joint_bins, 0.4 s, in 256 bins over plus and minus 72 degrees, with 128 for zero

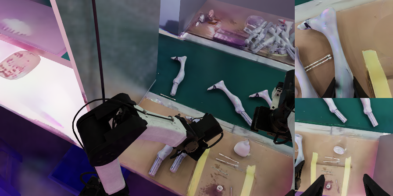R joints 7 86 83 -66 0 -1, 337 -150 204, 36 5 -93, 13 -99 0, 65. L joints -36 89 42 -20 -17 -20, 288 41 30, 48 2 -88, -19 -97 -12, 26. Camera -161 -20 809, 56 29 -77, 46 -89 0

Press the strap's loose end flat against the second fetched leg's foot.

128 128 128 128 128 128 179 128 128 128 128 128 128 0
